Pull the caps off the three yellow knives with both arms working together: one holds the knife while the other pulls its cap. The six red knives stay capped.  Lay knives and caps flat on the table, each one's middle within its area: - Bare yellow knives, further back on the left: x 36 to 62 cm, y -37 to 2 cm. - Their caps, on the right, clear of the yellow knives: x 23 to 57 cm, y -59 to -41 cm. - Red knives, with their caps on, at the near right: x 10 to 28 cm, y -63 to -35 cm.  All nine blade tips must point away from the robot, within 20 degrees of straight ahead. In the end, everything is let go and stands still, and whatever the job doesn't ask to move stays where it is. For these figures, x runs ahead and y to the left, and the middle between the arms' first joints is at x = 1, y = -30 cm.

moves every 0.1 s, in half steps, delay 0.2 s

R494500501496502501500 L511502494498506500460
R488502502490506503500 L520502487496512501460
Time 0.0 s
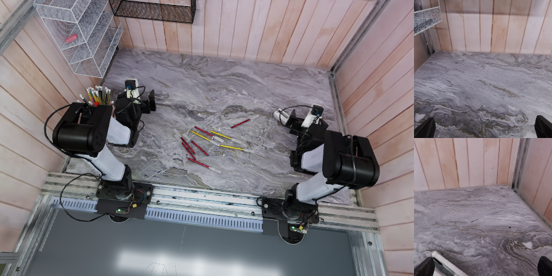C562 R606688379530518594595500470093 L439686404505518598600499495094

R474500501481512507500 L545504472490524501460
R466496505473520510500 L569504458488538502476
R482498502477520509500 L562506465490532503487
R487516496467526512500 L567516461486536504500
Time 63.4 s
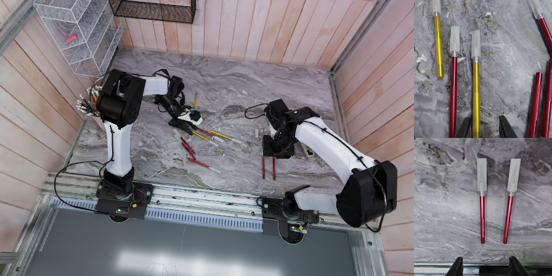C562 R565693333499600500599501489039 L494709368558571460444499417026

L503504506
L503504504
L503504504
L503504504
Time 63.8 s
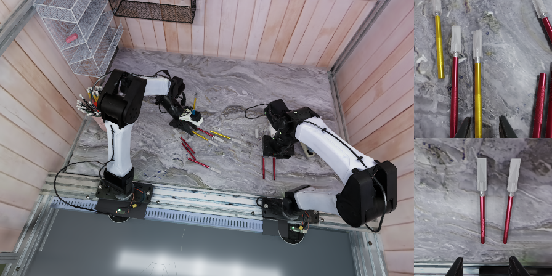C562 R565693333499600500599501489039 L494709368558571460444499417026

L503502504
L503502504
L503502504
L503502504
L503502504
L502502502
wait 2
L496506501500496500500
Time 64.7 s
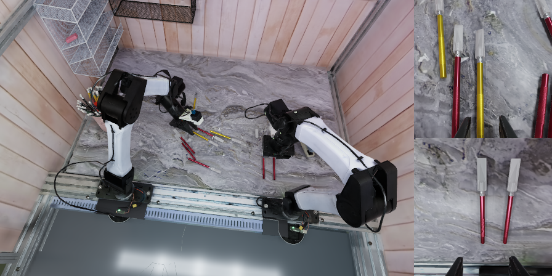C562 R565693333499600500599501489039 L494709368559571461445499416026

L492510501
L492514503
L497512506
L499516506
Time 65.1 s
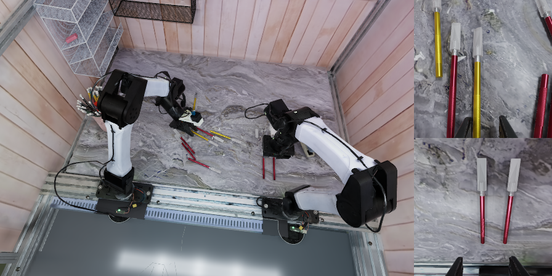C562 R565693333499600500599501489039 L494711367559571461446498416026

L499518504
L497518504
L497516504
L497516504
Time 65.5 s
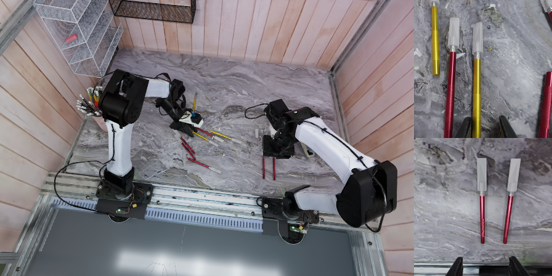C562 R565693333499600500599501489039 L494713367559571461446498416026

L497522504
L500500500500500500500
L500500500500500500500
hold
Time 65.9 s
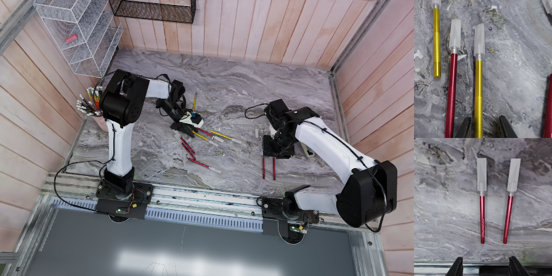C562 R565693333499600500599501489039 L495713367561569461446499416026

L496500503
L496500503500500502473
L496502503500498502473
L496502503500500502491
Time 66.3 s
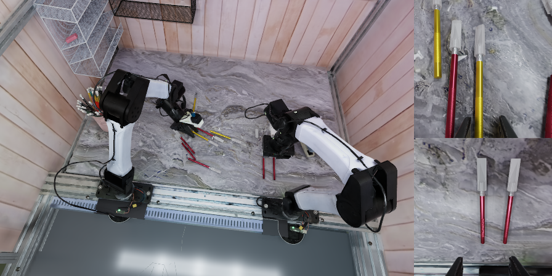C562 R565693333499600500599501489039 L495713367561569461446499416009

L494502503500500502494
L496502503502500502494
L496502503502500502494
L496502503
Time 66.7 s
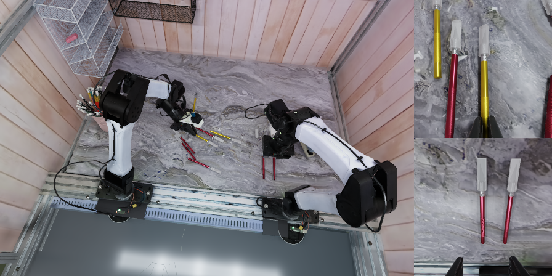C562 R565693333499600500599501489039 L495713367561569461447499415007

L496502503
L496502503
L494502503
L496502503
L496502503
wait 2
L498492500
L498482500
L498460500
L498438502500498502494
R493500511500506500500 L503426504502490502494
R489500520498514500500 L509420509506482499494
R476498546496528501500 L513434508506468501494
R463494570496540503500 L517452504502458502494
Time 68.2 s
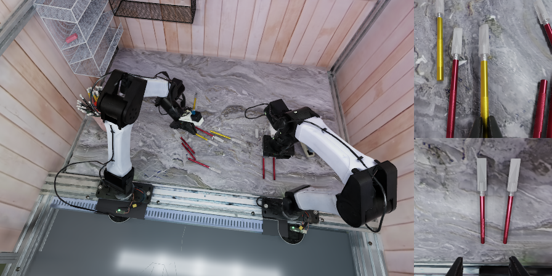C562 R565694334499600499599501487039 L495707367562569463450498414007

R451490587499550504500 L523466507502452502494
R447490590499556504500 L528470516504448501494
R445492586497560506500 L530468526508444499494
R443492584497560506500 L531464532510442499494
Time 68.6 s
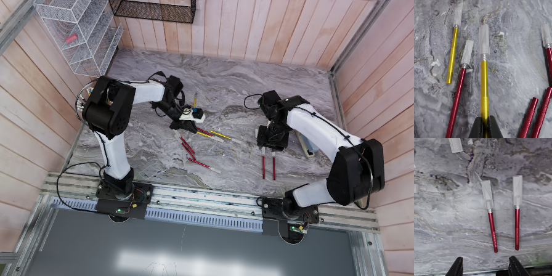C562 R561693345500600496594499467039 L497703364566570474468495405007

R444494580495560507500 L531462536512442498494
R444494578493560507500 L534460540512442498494
R445496574491560507500 L532460540512440498494
R445496570491560507500 L529460538512438496494
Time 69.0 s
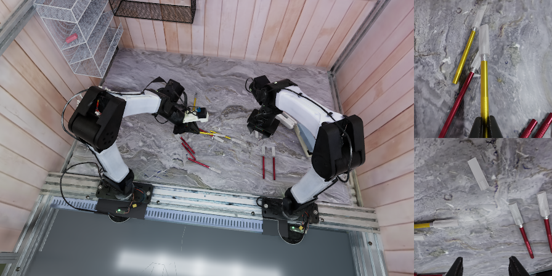C562 R553692360496600496581501442039 L500701364568572491493494400007

R447498568489562508500 L527460539514438496494
R447498568489562508500 L528458541514440496494
R444500564489560508500 L524468543513448494494
R445502560489558508500 L518480542513456494494
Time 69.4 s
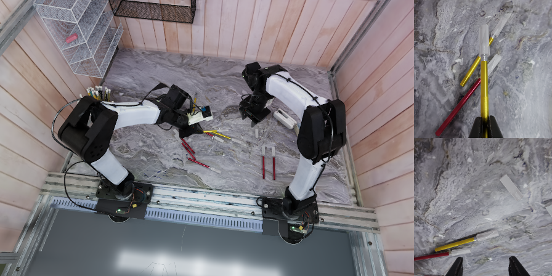C562 R546692373491600497561503421039 L503700363566575508518495402007

R438514533489546506500 L511488539513470494494
R435522511488534504500 L511488535515480492494
R447522493488520502500 L513480535517488492494
R452522488492514503500 L512480529515492492494
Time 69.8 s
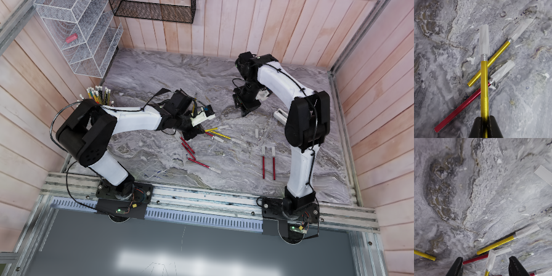C562 R538692382488599498542503409039 L503701365562576518533495406007

R460520489494510503500 L514478526515494492494
R462520489496506501500 L513478524513496492494
R464524487494504501500 L513478522513496494494
R468526486494502501500 L513478520513496494494
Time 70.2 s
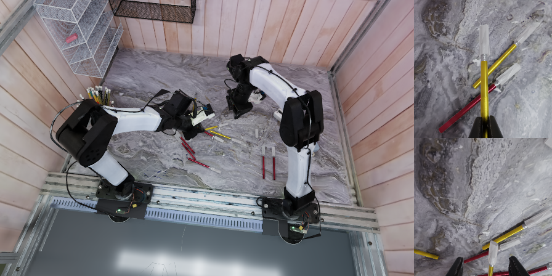C562 R532693381486599497538503407039 L503701366563575520535496406007

R476528489494504499500 L513478520513496494494
R478528489492502499500 L513478520513498494494
R476528489494502499500 L511478521511498494494
R476528487494502499500 L511478521511498494494
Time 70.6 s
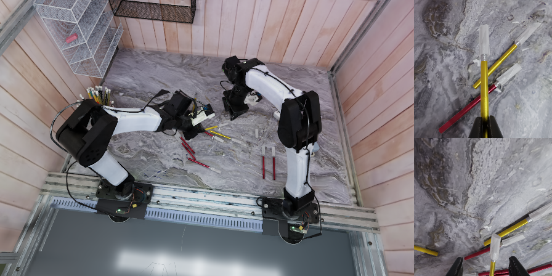C562 R529694380486599498537503407039 L504701366563575521535496407007

R476528489494502499500 L511478521511498494494
R483524490494502499500 L511478521511498494494
R487522494494502499500 L511478521511498494494
R491522493494502499500 L511478521511498494494
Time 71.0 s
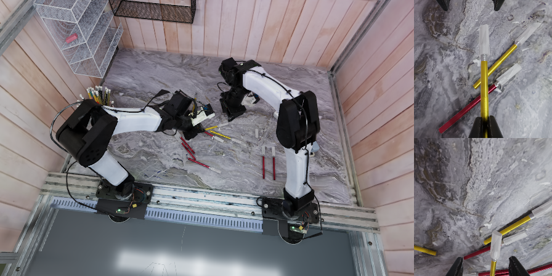C562 R527695379486599498537503407039 L504701366563575521535496406007

R491522493494500499500 L511480519511498494494
R491522493494500499500 L508484515509498495494
R491520491492500499500 L508486511506500497494
R491522491492500499500 L505490505
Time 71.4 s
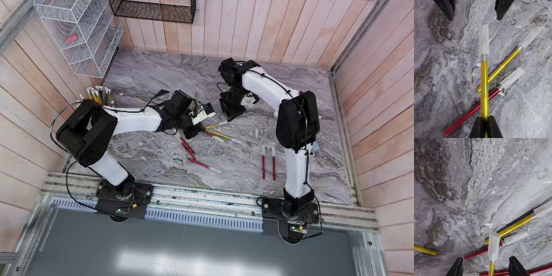C562 R527695379486599498536503407039 L504700368564573524536499407007

R491520491492500499500 L504490503
R493520491494500499500 L503492504
R493520491494500499500 L503492504
R493520491494500499500 L504492503
R491518493494500499500 L504492503
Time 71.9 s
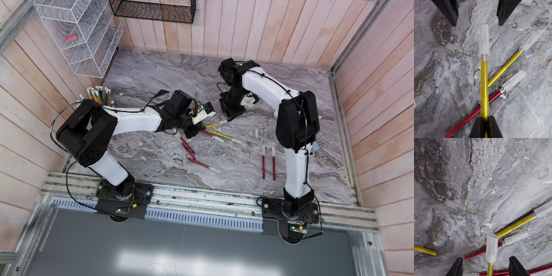C562 R527696379486599498537503407039 L505700368564573524536499407007

R491516493494500499500 L503492504
R491516493494500499500 L503492504
R493514495 L503492504
R493512495 L504492503
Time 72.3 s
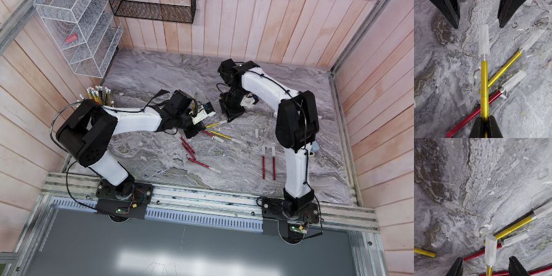C562 R527697379486599497537502407039 L505700368564573524536499407007

R493512495 L503492504
R493510495 L503492504
R493510495 L503492504
R493508495 L503494504
R494506497 L502494502
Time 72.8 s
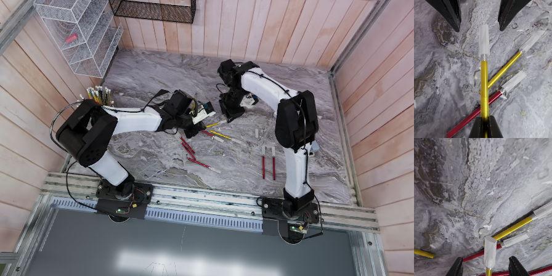C562 R527697378486599496537502407039 L505699368564573524536500407007

R494504497 L502496502
R496504497 L502496502
R496504497 L502496502
R496504497 L502494502
R494514497498500498487 L502494502
R492524497498502498487 L500496502
R490532499498502500492
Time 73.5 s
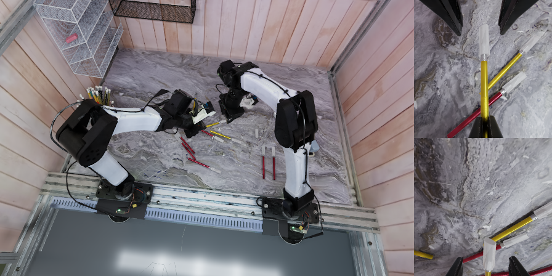C562 R526697378486599496537501407034 L505699369564573525536500407007

R490538499
R492530499498502498473
R492520499498500500473
R494512501498500500489 L502498498
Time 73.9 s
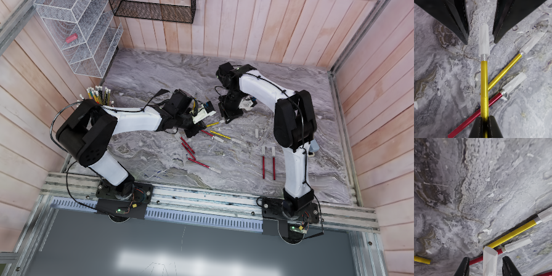C562 R526701378486599495536500407011 L505699369564573525537500407007

R494510503500500500490 L504496497
R494510503500500500490 L504496497
R501510506 L499496496
R507508507 L497496496
R524508513501500496490 L491498493
R537506517501500494490 L485498490
R552504523503500492490 L480498485500502500494
R568504529504502487490 L473500481
R583502533506502483490 L469502480498502502494
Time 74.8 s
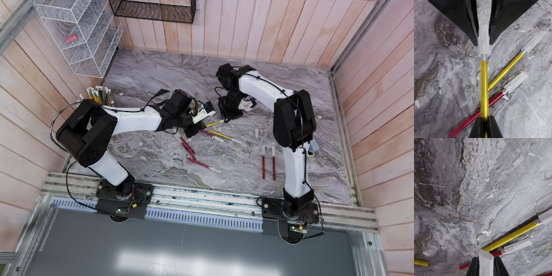C562 R526701378484599494537500407011 L504699369563573526537501407007

R594502540507504479490 L467502478
R572500527506502483490 L475504481
R546498512504496487490 L479510479494504503494
R531498504501494490490 L479514481494504503494
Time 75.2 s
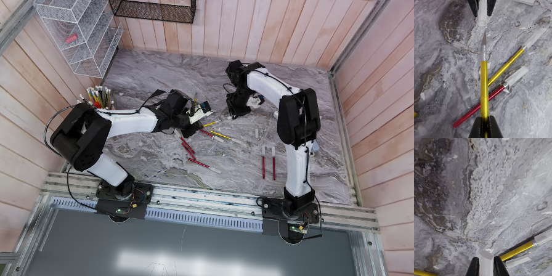C562 R537702384490599497533501406011 L501697368563572527537502407007

R531496504501496492490 L479514481494502503494
R531496504501496492490 L479512481494502503494
R531496504501498492490 L481510482494502503494
R529494504501498492490 L481510482
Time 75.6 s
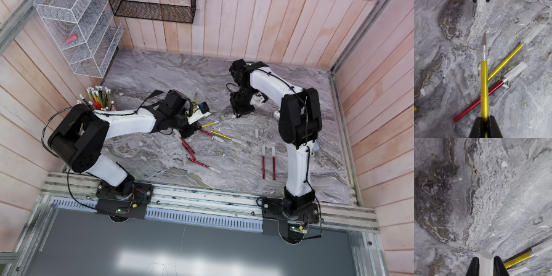C562 R540702384492600498535501406011 L500698367563573526537502407007

R529494504499498492490 L481512482
R527494502499498494490 L483512482
R521494503 L484512484
R514494502 L486510484
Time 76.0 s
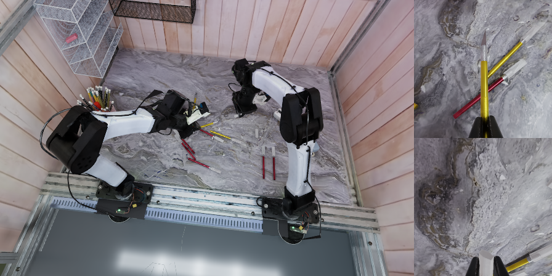C562 R542702385494600498535500406011 L499698367562574526537502407007

R510494501 L488510485
R510494501 L490510485
R510494501 L490510485
R510494501 L490510485
R508494501 L490510485
R506494503 L490510485
